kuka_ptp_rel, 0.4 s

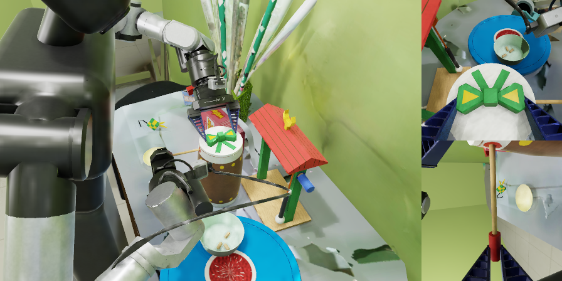R joints 0 -40 28 -131 -88 59 -66, 152 43 211, -2 94 -34, 4 -34 -94, 14. L joints -30 72 -32 -118 -72 -47 -38, 327 77 240, 10 -81 -57, -99 -12 1, 84. Camera 169 -611 851, 14 73 -67, 98 -19 0

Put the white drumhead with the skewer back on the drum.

R: PTP_REL {A1 -3.70, A2 1.16, A3 -0.29, A4 2.58, A5 -0.10, A6 0.67, A7 1.89}
R: GRIP(0.0)
L: GRIP(70.5)
